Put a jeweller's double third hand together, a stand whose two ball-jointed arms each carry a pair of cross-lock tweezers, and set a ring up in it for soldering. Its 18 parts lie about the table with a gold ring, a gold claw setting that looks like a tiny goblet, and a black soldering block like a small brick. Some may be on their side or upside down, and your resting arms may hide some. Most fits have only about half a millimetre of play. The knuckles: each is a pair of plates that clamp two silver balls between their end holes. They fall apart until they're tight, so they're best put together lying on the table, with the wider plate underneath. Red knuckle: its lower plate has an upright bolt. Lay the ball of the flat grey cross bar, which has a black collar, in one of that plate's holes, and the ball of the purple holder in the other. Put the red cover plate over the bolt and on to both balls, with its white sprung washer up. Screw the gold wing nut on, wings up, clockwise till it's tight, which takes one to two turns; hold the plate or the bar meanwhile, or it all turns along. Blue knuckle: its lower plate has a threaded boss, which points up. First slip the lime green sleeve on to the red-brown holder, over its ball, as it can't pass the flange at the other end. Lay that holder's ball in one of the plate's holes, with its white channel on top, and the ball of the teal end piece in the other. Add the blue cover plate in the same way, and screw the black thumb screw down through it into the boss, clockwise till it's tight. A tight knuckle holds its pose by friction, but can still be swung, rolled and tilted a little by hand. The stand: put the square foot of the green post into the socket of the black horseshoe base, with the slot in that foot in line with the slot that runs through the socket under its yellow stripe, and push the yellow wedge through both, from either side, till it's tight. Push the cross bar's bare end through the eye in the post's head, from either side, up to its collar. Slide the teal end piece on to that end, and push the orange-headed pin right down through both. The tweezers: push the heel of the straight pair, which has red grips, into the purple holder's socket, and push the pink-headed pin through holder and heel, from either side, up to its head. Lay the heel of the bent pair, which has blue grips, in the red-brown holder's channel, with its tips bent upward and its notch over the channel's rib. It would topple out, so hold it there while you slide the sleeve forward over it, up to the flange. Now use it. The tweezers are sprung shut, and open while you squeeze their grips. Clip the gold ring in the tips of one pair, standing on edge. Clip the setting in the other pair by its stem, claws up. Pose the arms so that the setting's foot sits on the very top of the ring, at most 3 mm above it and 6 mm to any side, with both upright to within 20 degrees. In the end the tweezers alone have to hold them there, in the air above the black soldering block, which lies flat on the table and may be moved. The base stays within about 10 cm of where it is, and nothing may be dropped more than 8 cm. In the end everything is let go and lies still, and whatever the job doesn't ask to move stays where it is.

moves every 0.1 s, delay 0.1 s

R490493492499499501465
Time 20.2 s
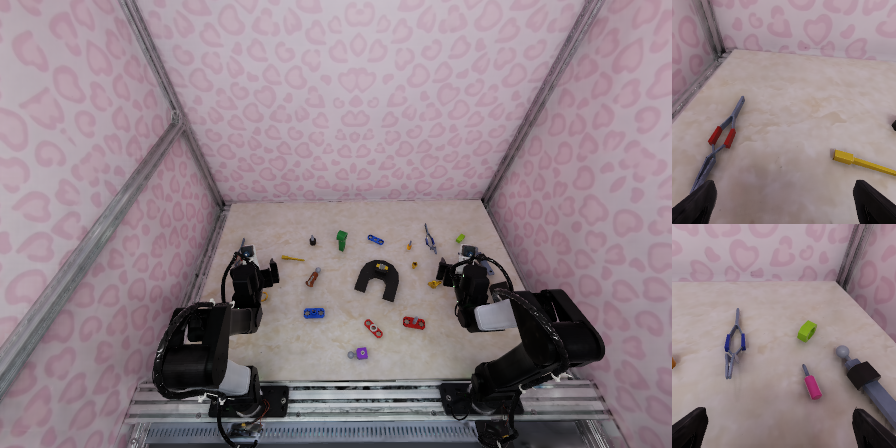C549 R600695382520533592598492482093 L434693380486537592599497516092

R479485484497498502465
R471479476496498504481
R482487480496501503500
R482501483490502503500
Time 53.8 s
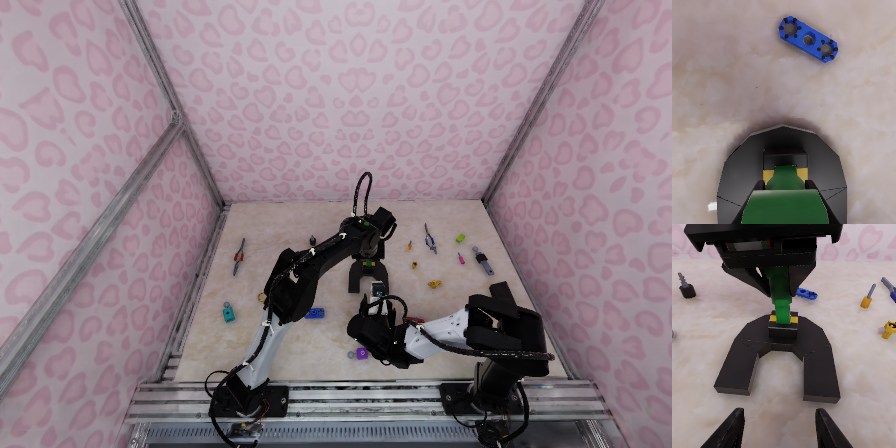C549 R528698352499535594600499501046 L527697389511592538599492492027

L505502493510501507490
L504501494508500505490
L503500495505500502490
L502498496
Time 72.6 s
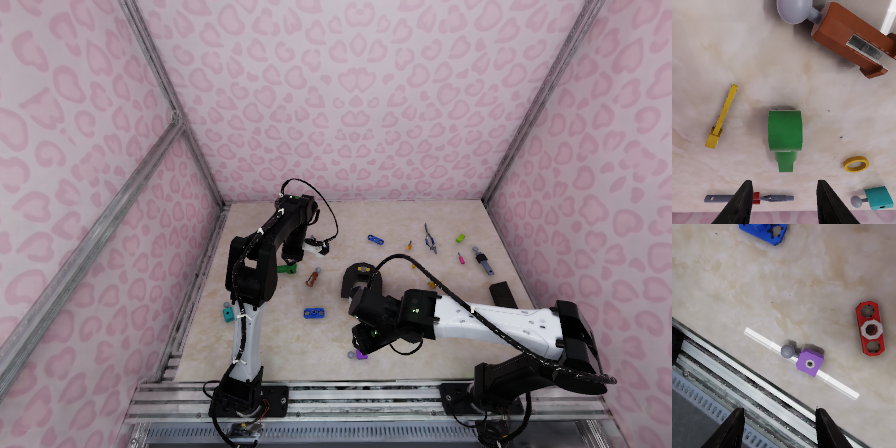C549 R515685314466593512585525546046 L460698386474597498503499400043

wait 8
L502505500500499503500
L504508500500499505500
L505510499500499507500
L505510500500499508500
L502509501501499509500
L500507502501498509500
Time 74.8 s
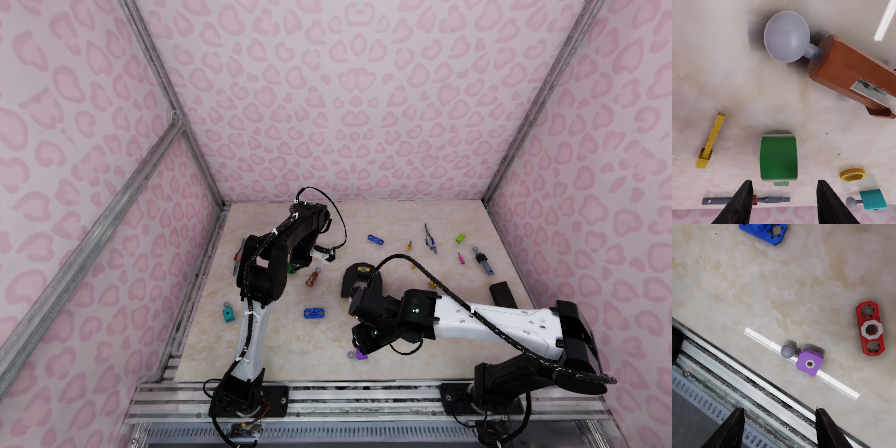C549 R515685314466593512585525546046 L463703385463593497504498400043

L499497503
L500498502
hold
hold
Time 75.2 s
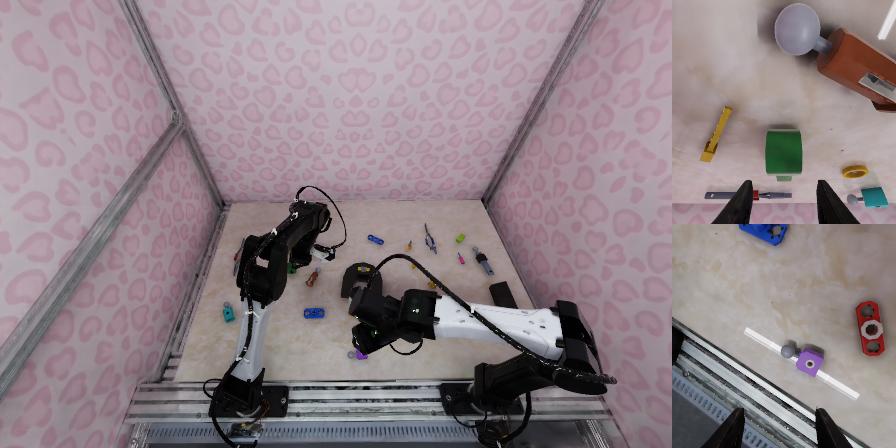C549 R515685314466593512585525546046 L463703386463593498504500400043

hold
L496509500
L493516500
L490520500
L491520501
L491517503
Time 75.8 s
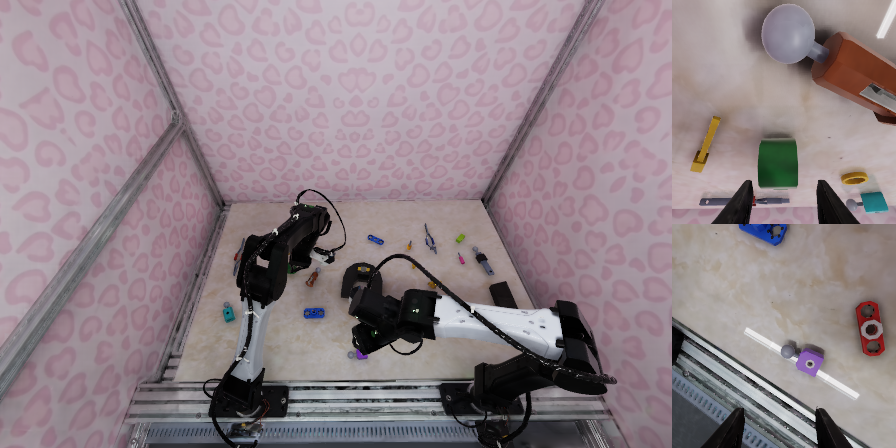C549 R515685314466593512585525546046 L462706384462592497504499400043

L491515504
L492514503
L493512503
L493512502
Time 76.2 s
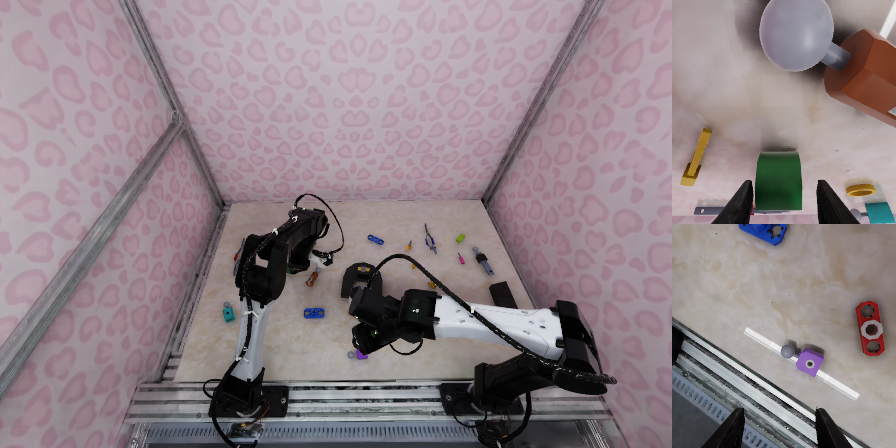C549 R515685314466593512585525546046 L461709385462593498505500400043

L493511502
L493510501
L494509501
L494508500
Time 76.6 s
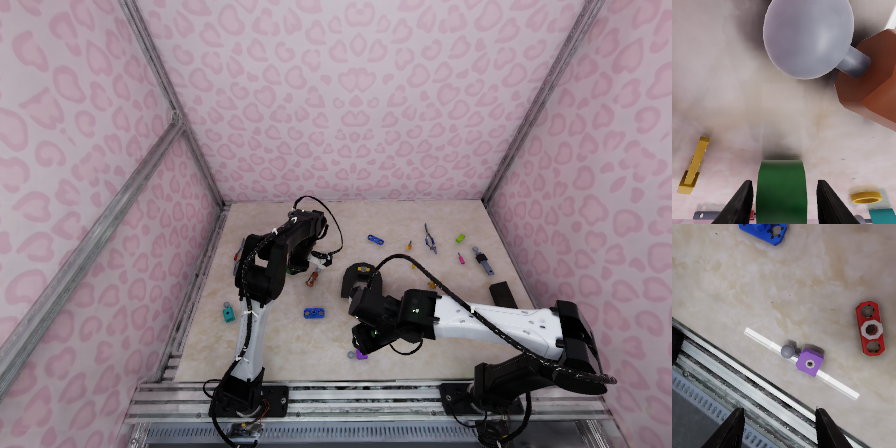C549 R515685314466593512585525546046 L460711385462593499505500400043

L495507500
L495506500
L495505500
L495505500
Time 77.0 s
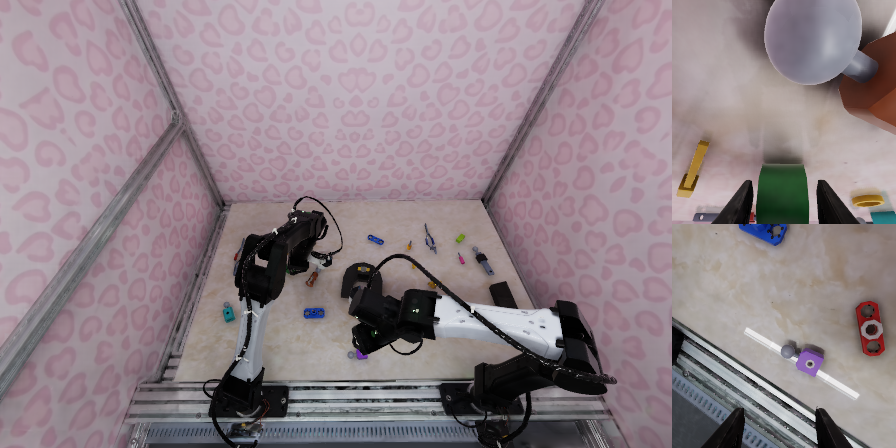C549 R515685314466593512585525546046 L460712385463593499505501400043

L495505500
L495505500
L497503500
hold
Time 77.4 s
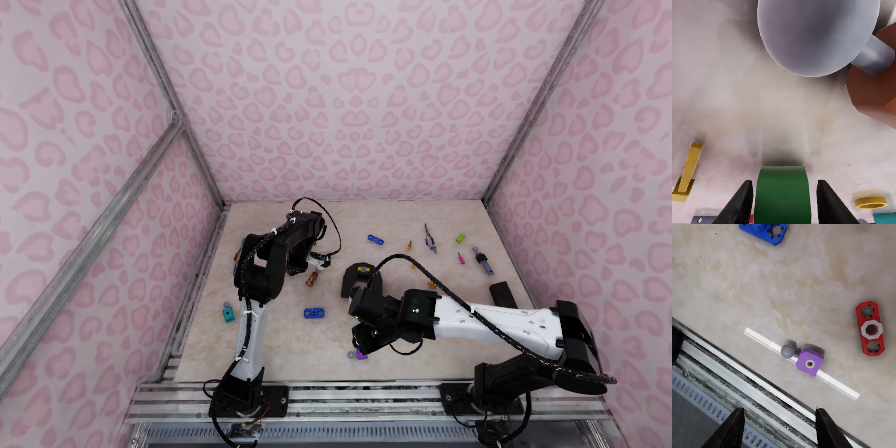C549 R515685314466593512585525546046 L459713385462593498504500400043

hold
L501500499500500501460
L500500499500500501460
L500500499500500501473
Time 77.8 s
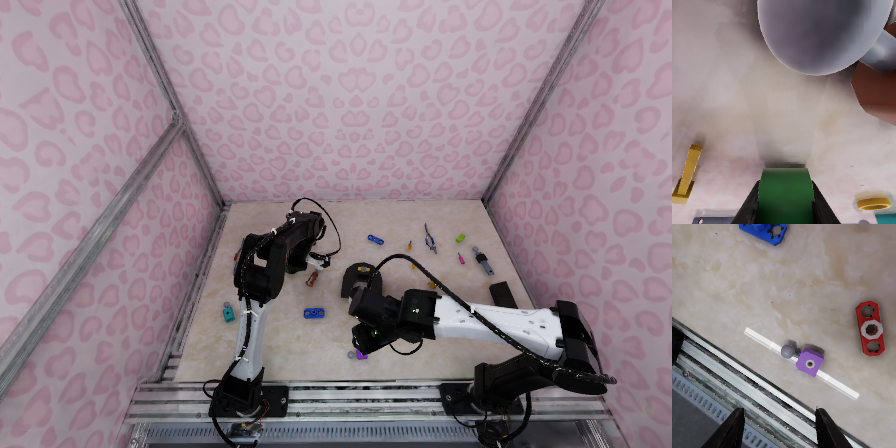C549 R515685314466593512585525546046 L458713386462593499504500400028

L500500499500500501473
L501500499500500501473
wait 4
R497507512497498503500 L502490500501498500490
R495514525495497506500 L505481501503498500490
R494520532494495507500 L507474502504497499490
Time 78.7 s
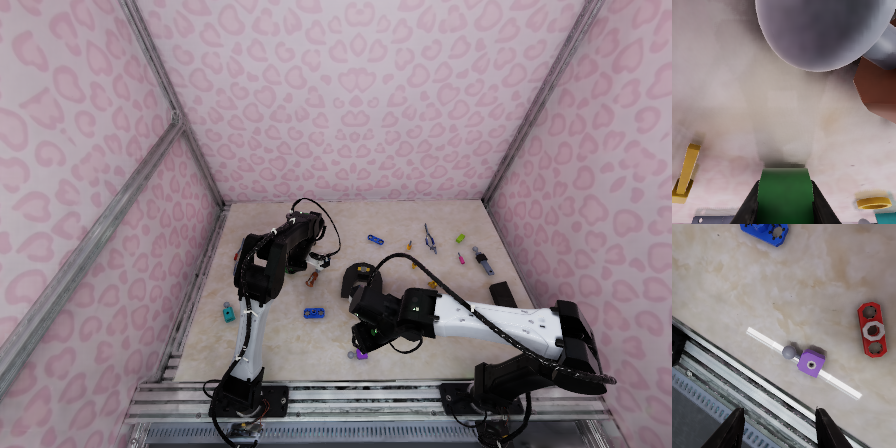C549 R515685316464593511585528545046 L458713385462592498504500400028

R495525532495491508500 L514474506509495499490
R495525529495488511500 L520475511514493498490
R495521528496488513500 L523477512517492498490
R498518530499488515500 L525476514520491497490
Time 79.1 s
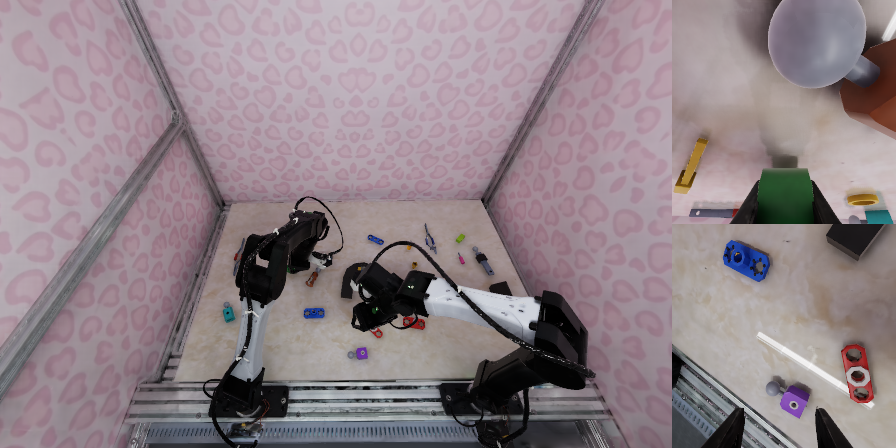C549 R516691330457590506582537543046 L461712385461592499508503400028

R500516530500487516500 L525474517522489496490
R501514529501488516500 L523473516523489495490
R504513530503488517500 L524471517524489494490
R507512528505488518500 L525470516524488493490
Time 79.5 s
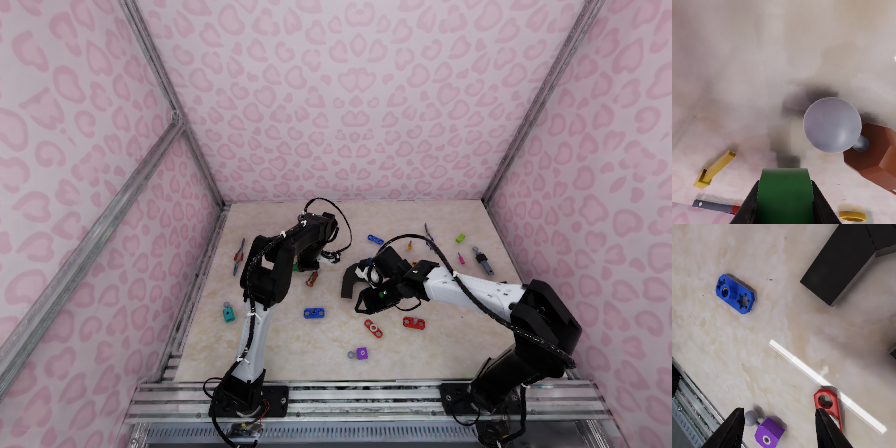C549 R518696342445583503575548546046 L468711387461592508516515402028

R509510525506489517500 L524470517524489493490
R512508525508489517500 L526469517524489491490
R513506525510489518500 L527469516525488490490
R513506521509490517500 L525468517523489491490
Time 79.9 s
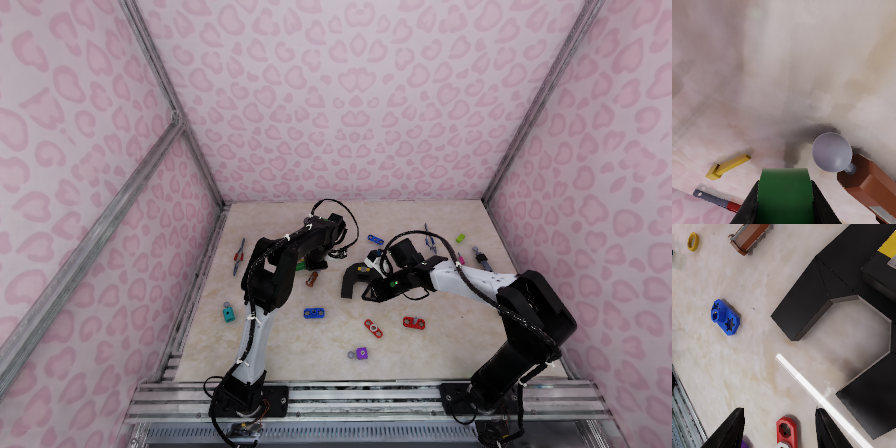C549 R524699354433574505565555552046 L474710388463591518525529408028

R517505520511491517500 L528466517524488489490
R519504519512491517500 L530465516525488488490
R516502513511491515500 L526466515523489488490
R520502513513492515500 L528463515524489487490
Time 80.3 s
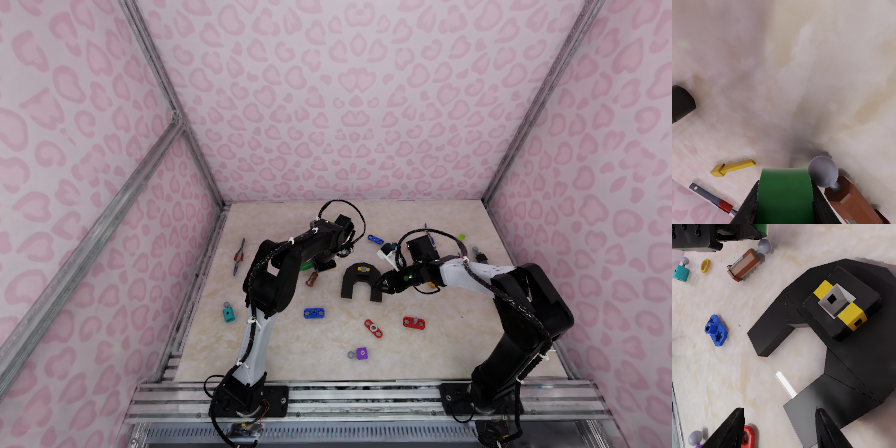C549 R532701363423563511556558559046 L481708389466590528535539415028

R523501512515492515500 L530462515525488486490
R518501507513493513500 L526464514523489487490
R522501508514494513500 L529462513524489485490
R525499507517494514500 L531460513525488483490
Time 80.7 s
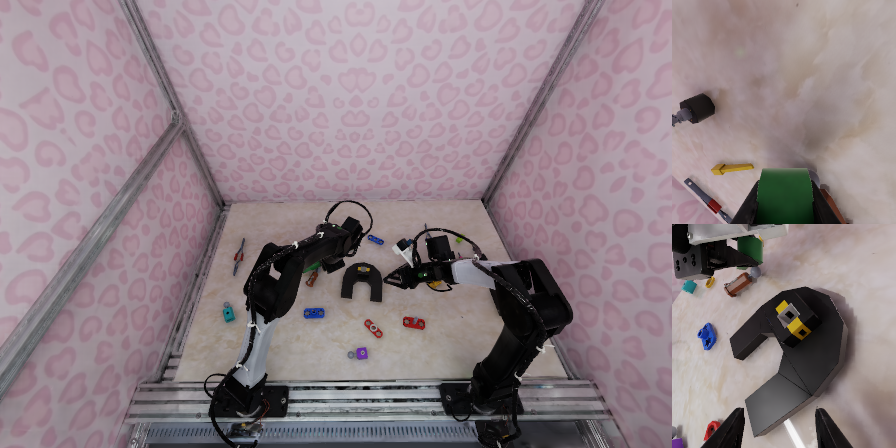C549 R541702370417553518549556566046 L488706389470588537546547425028

R519499502514494512500 L526461514522490485490
R510500498509494509500 L530459513523489482490
R498498493505493506500 L533457513524488480490
R493499490503493504500 L537455510526486477490
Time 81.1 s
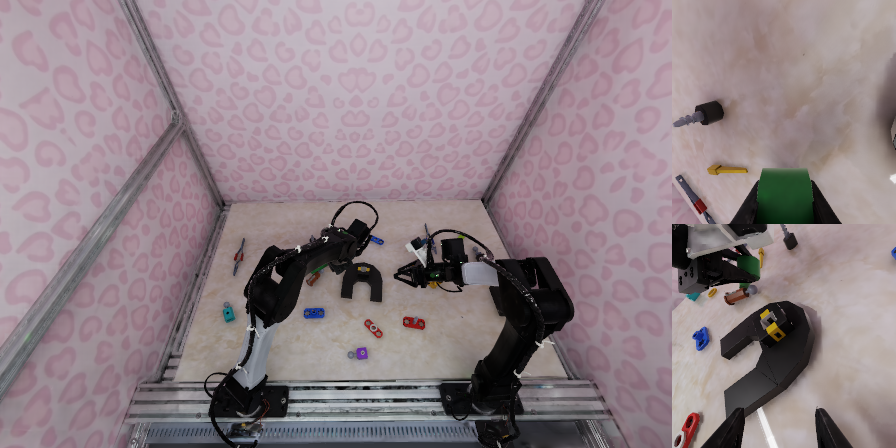C549 R549701374413543523545551573046 L494704389474585545556551435028

R494500490501495503500 L541452509527486475490
R495501491500496503500 L541450508527486473490
R495501491500496503500 L539449508526486472490
R495502491499497502500 L538448507525485471490
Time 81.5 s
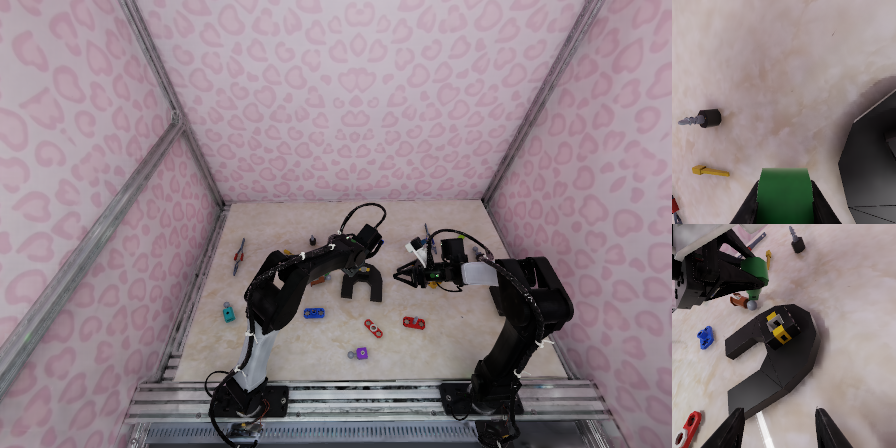C549 R548700373412541522542550576046 L504700388482581555570550450028

R497503493499498501500 L538447506525486470490
R498503495 L538446504524486469490
R500502499 L536445503523487469490
L528448506519489473490
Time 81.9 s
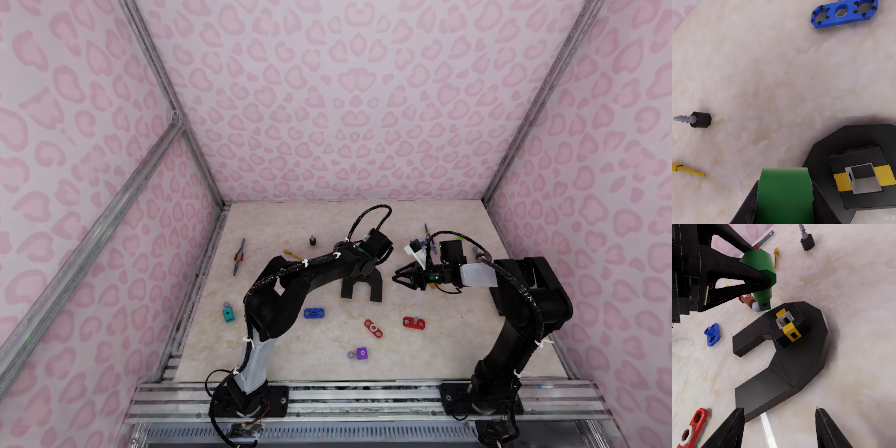C549 R547701371410540520540551576046 L513696385489576565584542465028

L527449506518491473490
L531452504516494473490
L528453502515494475490
L524454503514495477490
